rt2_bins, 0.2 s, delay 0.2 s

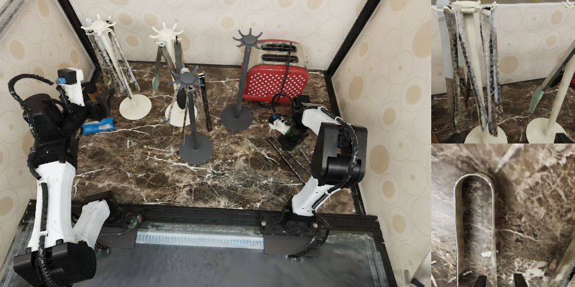R 298 -321 29, 5 1 -100, 64 -76 2, 21. L 301 310 322, 96 -25 -14, -25 -97 1, 73. Camera -158 -40 862, 48 0 -88, 4 -100 2

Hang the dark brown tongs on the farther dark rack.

0 128 128 128 128 128 128 200 128 128 128 128 128 128 52
